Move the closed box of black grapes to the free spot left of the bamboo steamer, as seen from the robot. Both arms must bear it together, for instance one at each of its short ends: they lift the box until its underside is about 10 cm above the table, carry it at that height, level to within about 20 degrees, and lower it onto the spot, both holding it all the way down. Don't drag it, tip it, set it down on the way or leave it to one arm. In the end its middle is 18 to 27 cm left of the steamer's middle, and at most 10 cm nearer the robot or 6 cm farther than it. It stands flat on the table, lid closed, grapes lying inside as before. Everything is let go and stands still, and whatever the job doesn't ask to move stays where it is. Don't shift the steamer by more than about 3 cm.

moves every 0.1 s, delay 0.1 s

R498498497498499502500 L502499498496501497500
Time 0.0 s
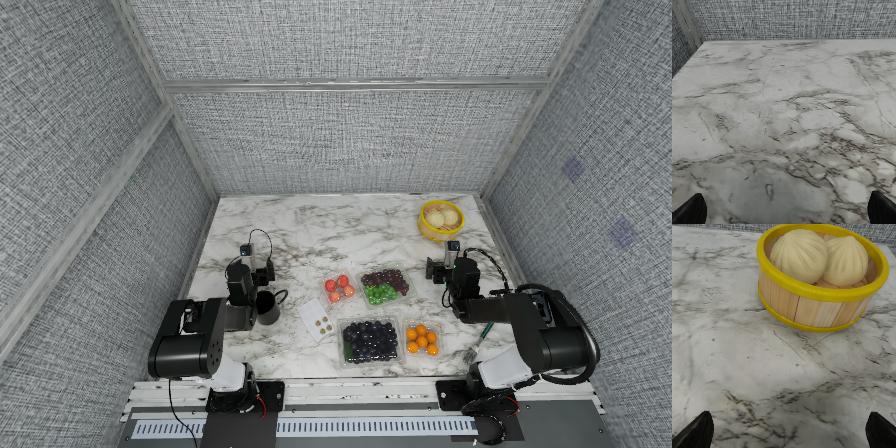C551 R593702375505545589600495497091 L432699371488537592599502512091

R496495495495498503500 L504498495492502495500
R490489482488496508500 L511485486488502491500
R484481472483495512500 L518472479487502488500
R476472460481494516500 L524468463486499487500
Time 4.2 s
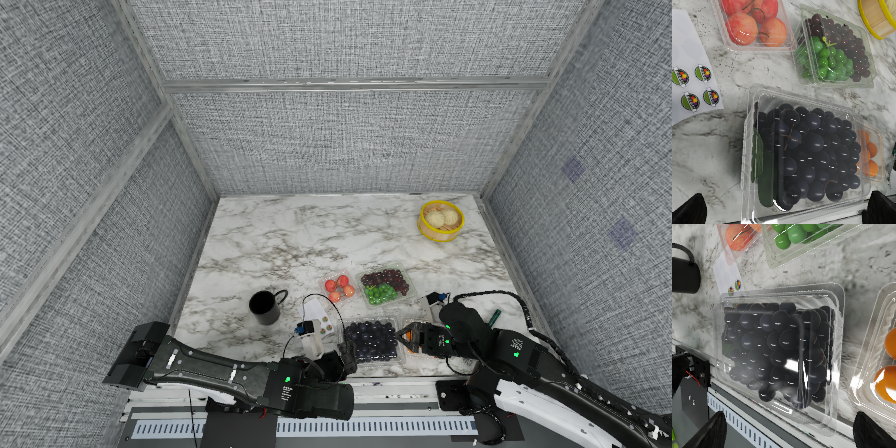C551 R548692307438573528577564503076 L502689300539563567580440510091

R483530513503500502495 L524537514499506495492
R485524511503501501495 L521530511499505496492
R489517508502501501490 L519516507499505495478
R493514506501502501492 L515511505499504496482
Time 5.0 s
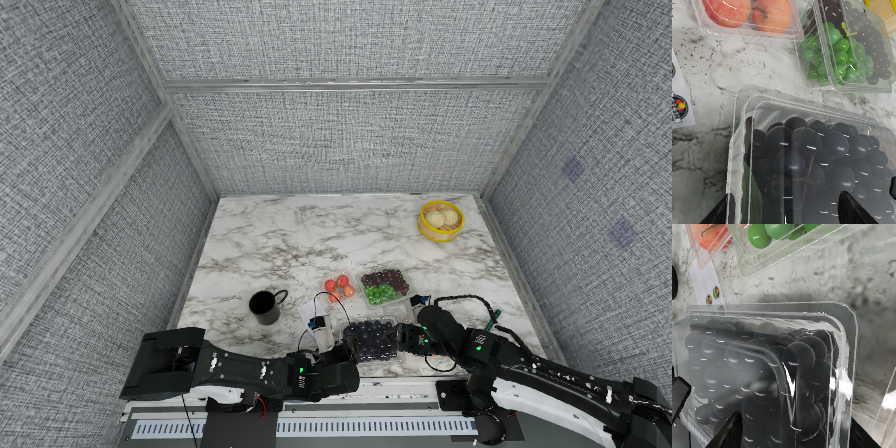C551 R541704310438573529577564503058 L508701308543560567577436509058

R484478499503496511500 L523479492496505486500
R484471499503496511500 L523471492496505486500
R485462499504496511500 L521462493497504486500
R486454499504496510500 L520455493497504487500
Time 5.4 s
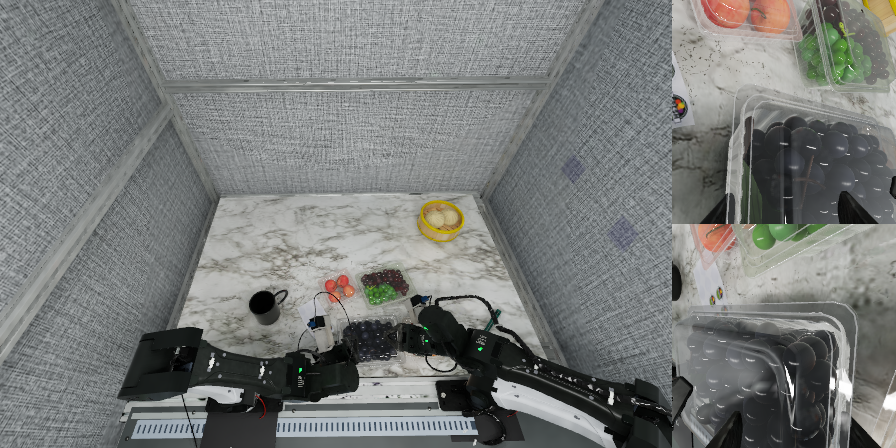C551 R541702310437572529576565503058 L508700307543560567576436508058

R488446498503496509500 L518446494497504488500
R490441497502496508500 L515441493497504489500
R489439498501496507500 L515436493497504489500
R488440498500496506500 L516434493497504488500
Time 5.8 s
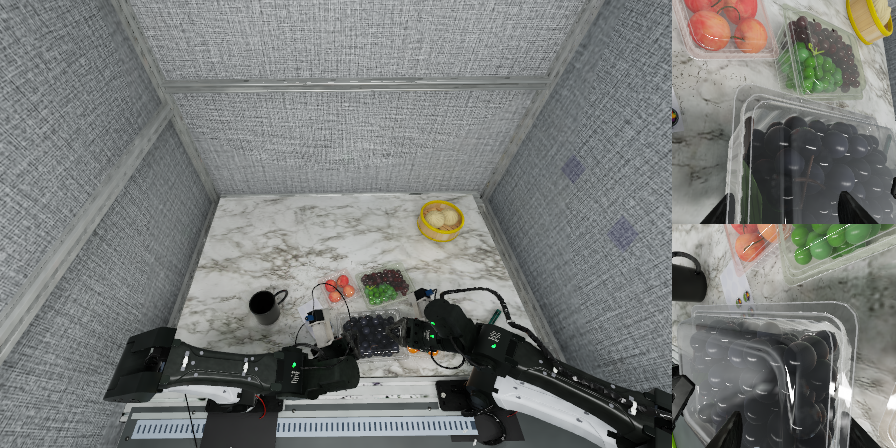C551 R541690310436571530575566504058 L508688307544560567576435508058

R485448499500496507500 L519443493497504488500
R483455500501495508500 L522451494497504486500
R483469499501495508500 L522466493497504486500
R483477499501495509500 L522474493497504486500
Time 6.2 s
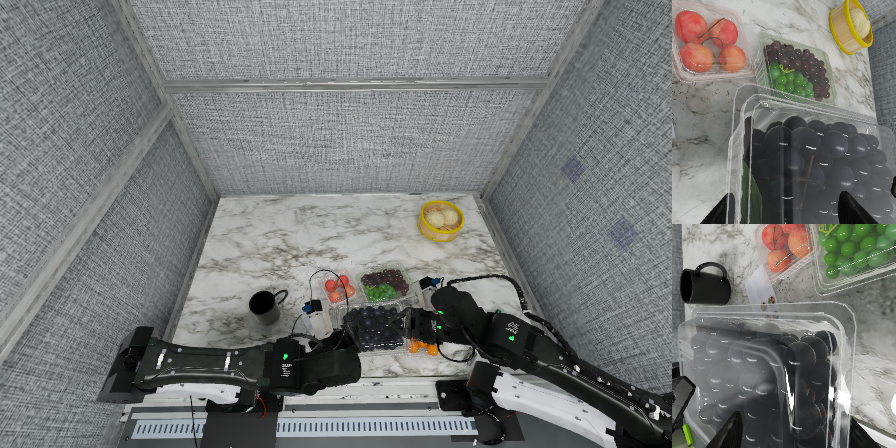C551 R541677311436571531575566504058 L508675308543560567576436508058

R483481499501495509500 L523478493497504485500
R484482498502495509500 L523478493497504485500
R484482498502495509500 L523479493497504485500
R484482498502495509500 L523479493497504485500
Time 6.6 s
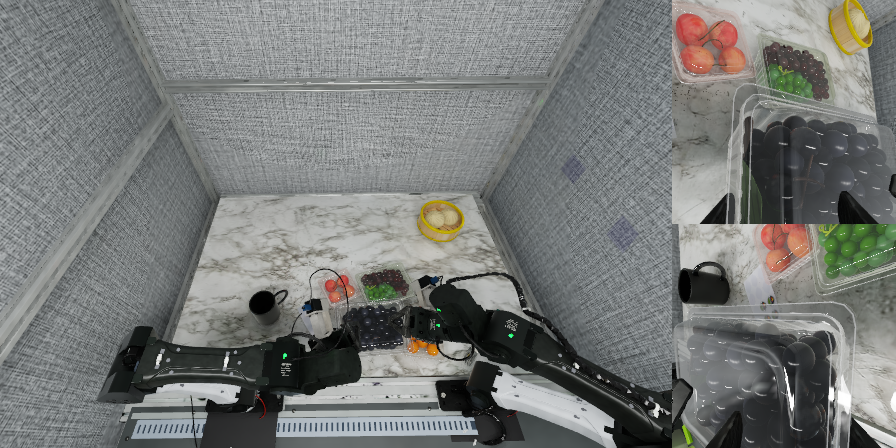C551 R541677311437572530576565503058 L508674308543560567576436508058

R484482499502495509500 L523479493497504485500
R484482499502495509500 L523479493497504485500
R484482502501492510500 L529475498497507483500
R483483505501489510500 L535470502497510481500
R485481518503489510500 L542476516498513483500
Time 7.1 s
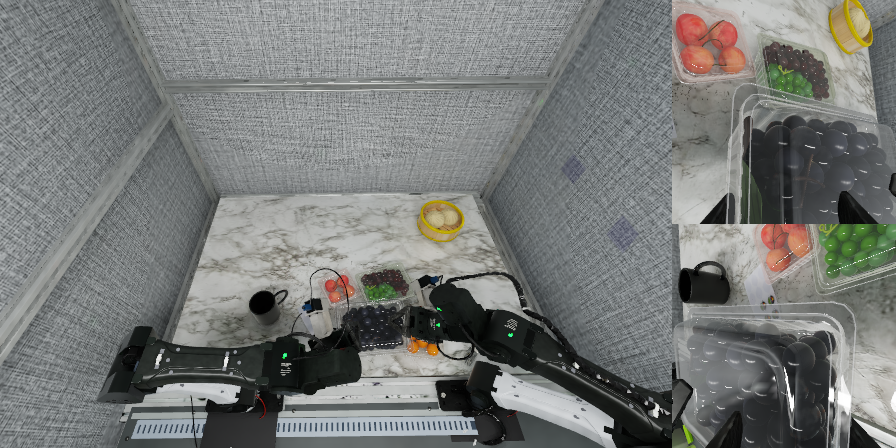C551 R541677312437572529576565503058 L508674308543560567577436508058

R486478529505489511500 L547482526500515486500
R490480542506489511500 L551480541502516486500
R492481550506489511500 L552476549504518485500
R493480556507489511500 L551473556506519486500
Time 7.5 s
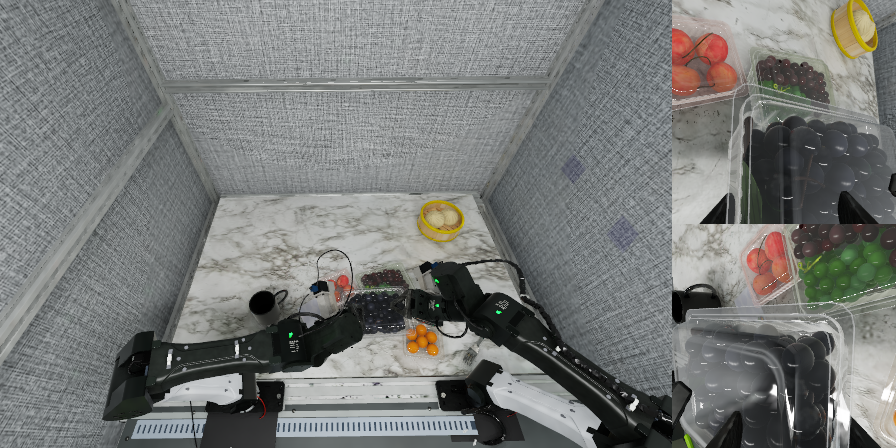C551 R545679323439574529577564498058 L512676321544563564577437509058

R493479560508489511500 L550471559508519486500
R494480560508490511500 L549472560508519487500
R494482560507490511500 L548474560508519488500
R493483559506490510500 L547476558507520489500
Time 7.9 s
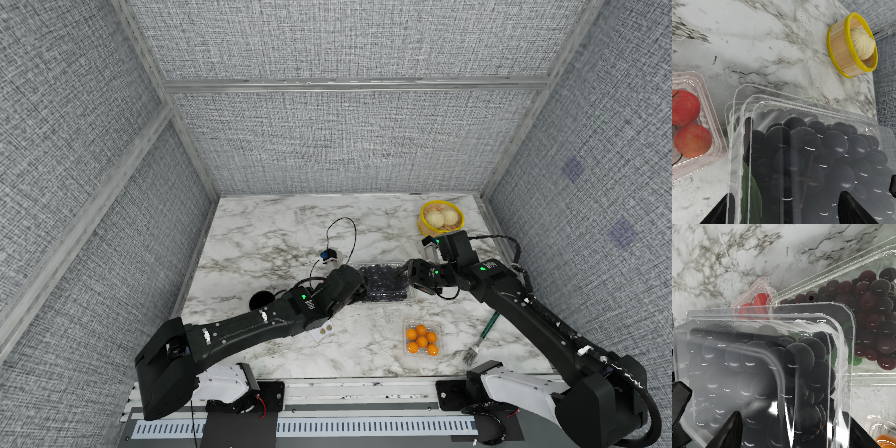C551 R550679345440574531577564495058 L516677344546563563577437508058

R493484558505490510500 L546478558507519489500
R493487554503491510500 L545482555506519490500
R493490550501491510500 L545486553504520492500
R493491548500492510500 L544490550502520493500
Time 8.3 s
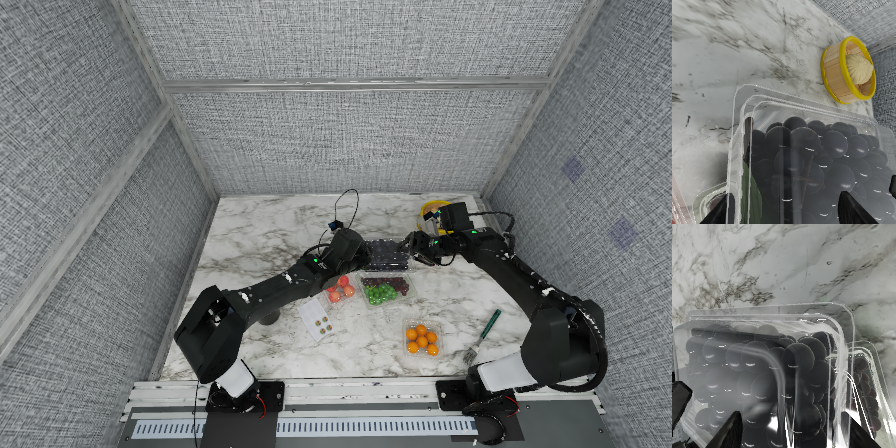C551 R554679367441574533577564494058 L521677367547562562577436505058

R492492547498492509500 L543494548501520494500
R490493546497491509500 L542497545500520494500
R489495545496491510500 L543499544499520495500
R488495544497491510500 L544499541500520495500
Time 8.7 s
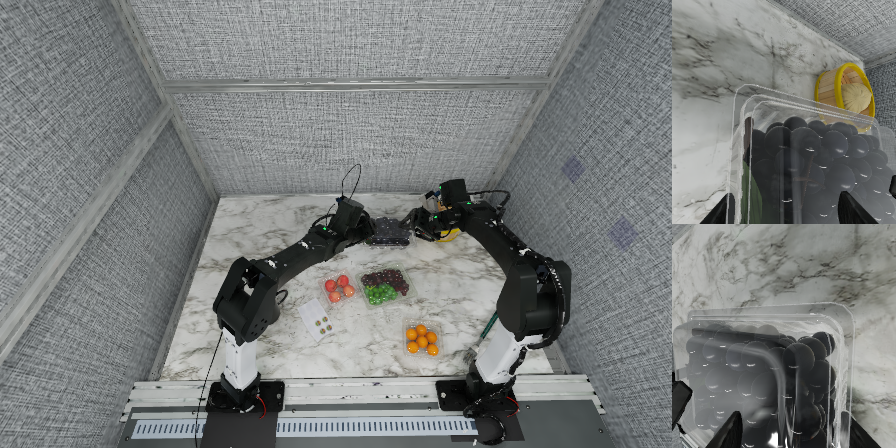C551 R559679389443574536577564492058 L526677390550562560577436503058

R487495542498491510500 L545500538500520494500
R483500534500491510500 L544503529502519493500
R480506528501491510500 L544507521503518492500
R477526513501490510500 L541525505503518492500
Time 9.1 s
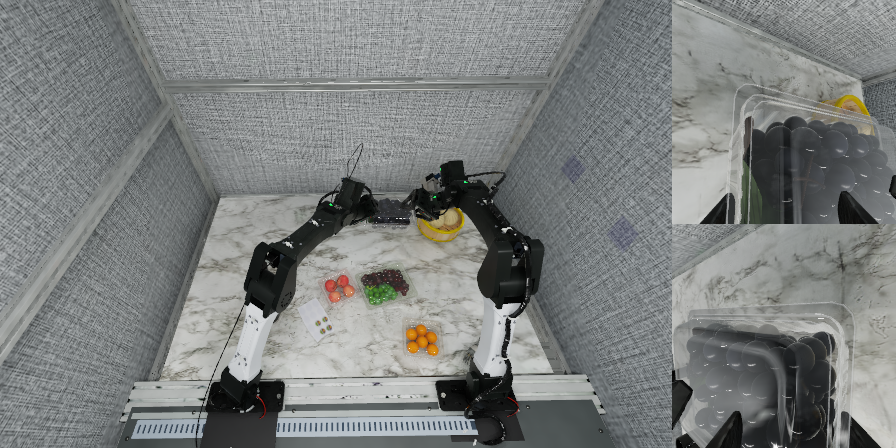C551 R563679409443573539576564492058 L530677410551561560577436500058

R475541506502490510500 L539538496504517491500
R473549497501489510500 L537546487504517492500
R473551493500490510500 L536548484504516492500
R473542493501490510500 L535539484504516492500
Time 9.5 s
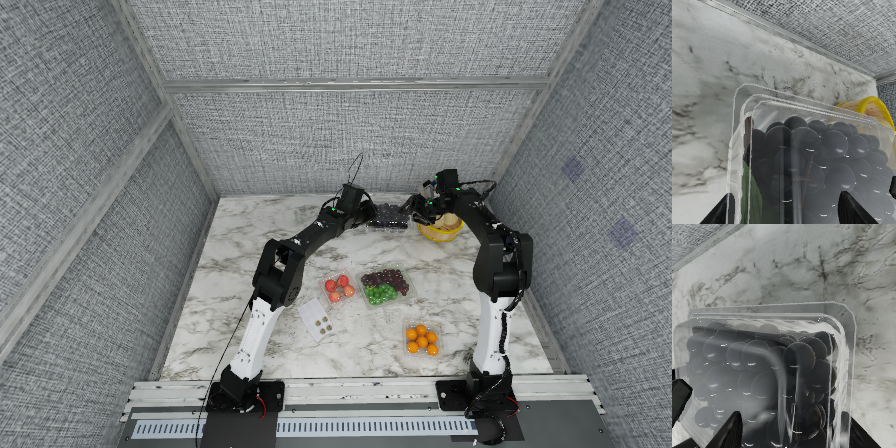C551 R563693412443573538576564491058 L531691414552562559577436499058

R473532492501490510500 L534530483504516492500
R474521492501490510500 L533520484504515492500
R474517491501490510500 L533517483504515492500
R474517488499491509500 L531518480501515493500
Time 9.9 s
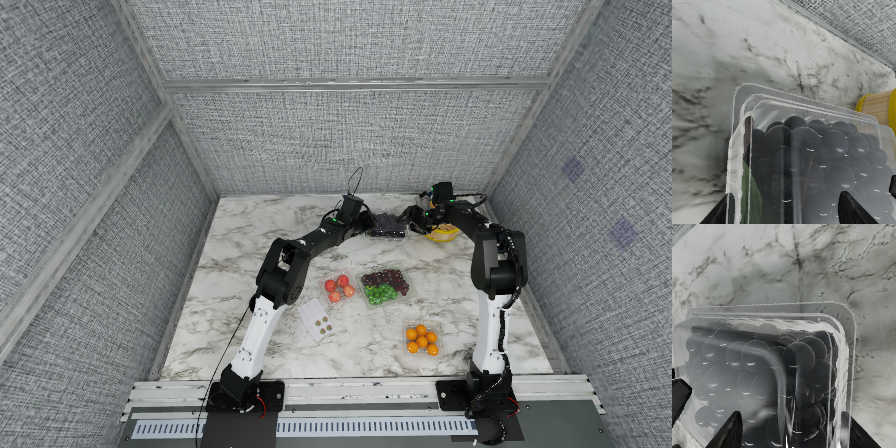C551 R563703412443573538576564491058 L531701413552562559577436499058

R474519484496491508500 L530523477498514495500
R474518483494491508500 L530522477497514495500
R474518481493491508500 L530522476497514495500
R474518481493491508500 L530522476497514495500
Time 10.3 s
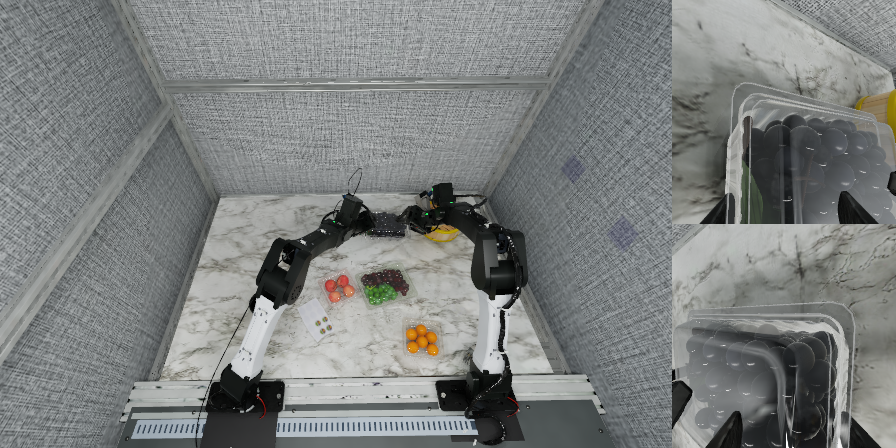C551 R564704413442572540576565493058 L531701414553560560577436497058

R474518481493491508500 L530522476497514495500
R474518481493491508500 L530522476497514495500
R474518481493491508500 L530522476497514495500
R474518481493491508500 L530522476497514495500
R474518481493491508500 L529522476497514495500
R487521484493495504500 L514519487499508498500
R499524487493498501500 L498515499500503500500
R504527487492499498513 L494519500500501504513
R507530486491501495513 L489523501499500507513
R508526484490500490515 L488521499499500512515
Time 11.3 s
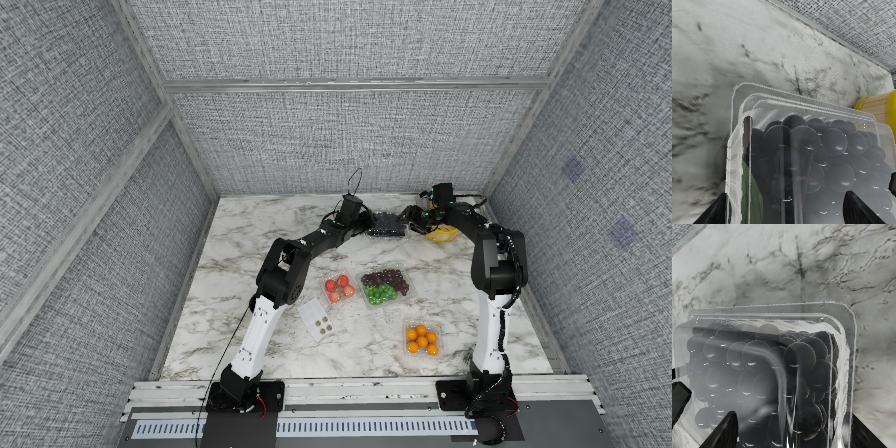C551 R563704413442571540576565493066 L531702414553560560577436497067

R510521482489500484509 L488518497499499516508
R513502478490500483512 L486500489500500517511
R517483475493499483508 L485485480501501517508
R527468472495500486510 L479472470501503514510
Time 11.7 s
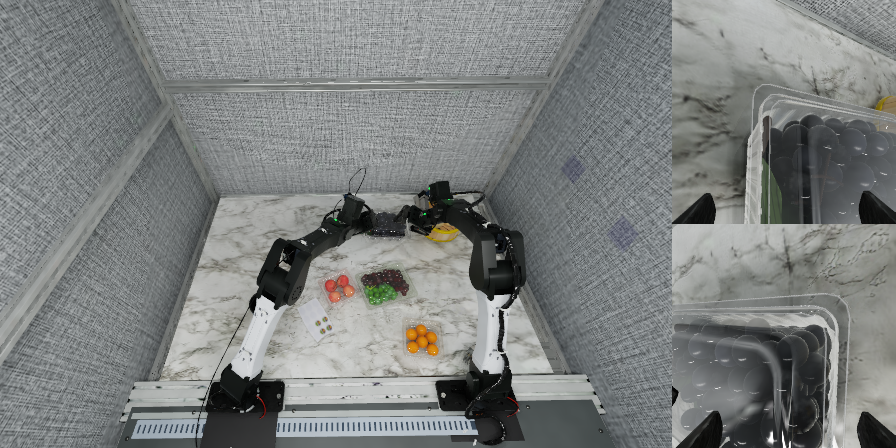C551 R564704411450578537582556491083 L528702414544566561584446499084

R535451471498500489506 L475459463501503511506
R533442476502499494500 L474451467502503505500
R531444479503499498500 L475452473502502501500
R523471484 L484469483502502499500
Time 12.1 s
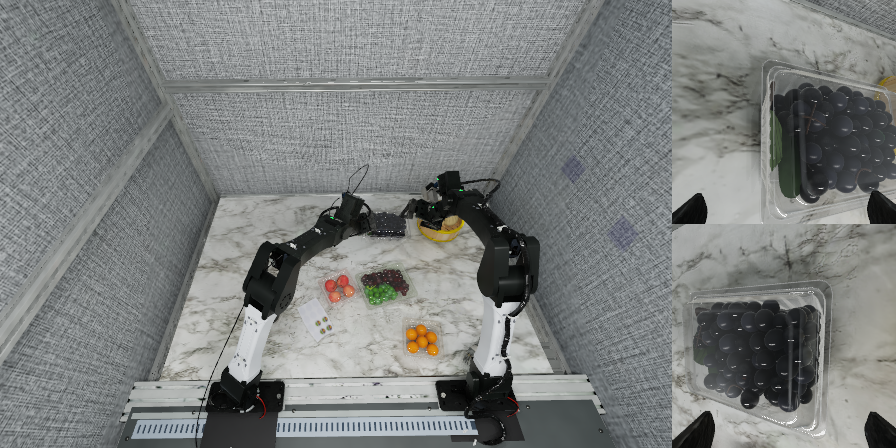C551 R571689407457581540587550494090 L522691403539570560588453497091

R513494487496500500500 L491487490500502498500
R506508488493500500500 L496501495
R503510487493499500500 L496506495
R503510488494499500500 L496504496
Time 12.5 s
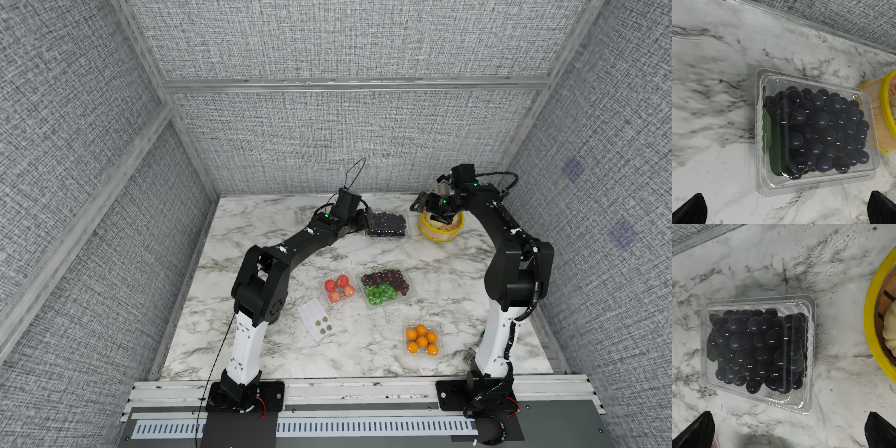C551 R576682407457580543587549494090 L521684401539568561588453496091

R503509490494499500500 L496503497
R503509490495499500500 L497499499
R503509490495499500500 L498494501
R503508492495500500500 L500492502
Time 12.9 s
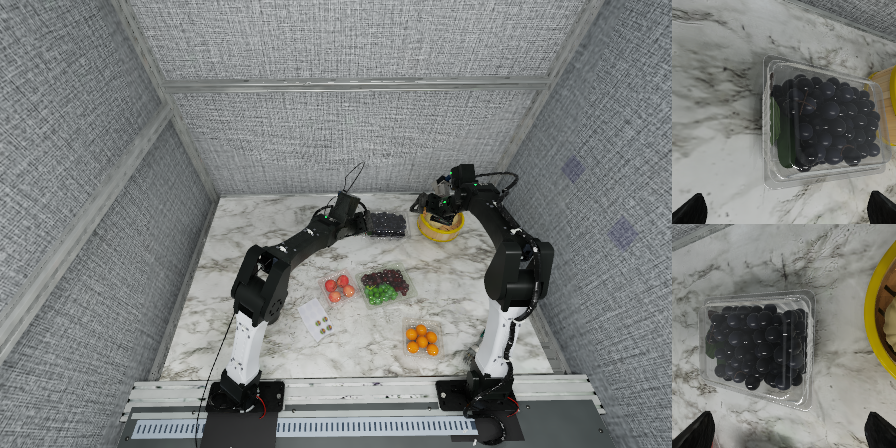C551 R576682406457580542587549494090 L520687399540571559588453497091

R502508493496500500500 L501491502503501499500
R501506495497500500500 L502492502
R500505497 L501496501
R500504498
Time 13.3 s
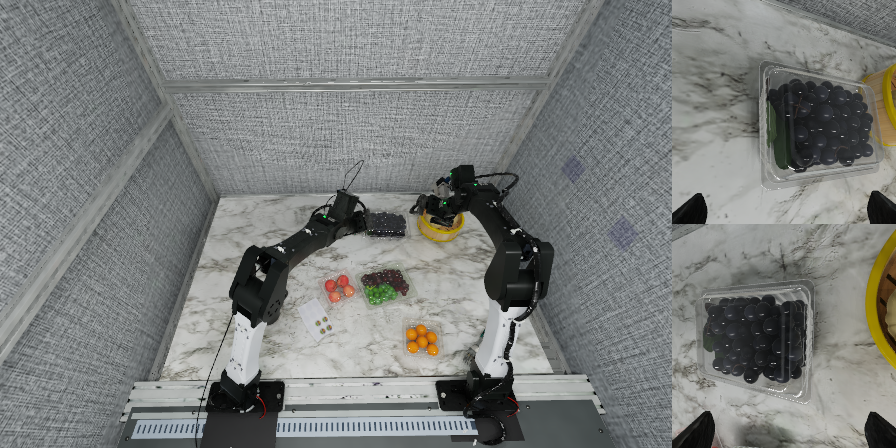C551 R576683404457581539587549494090 L520685399541569560588452495091

R501504499
R500503499
R501502500
hold
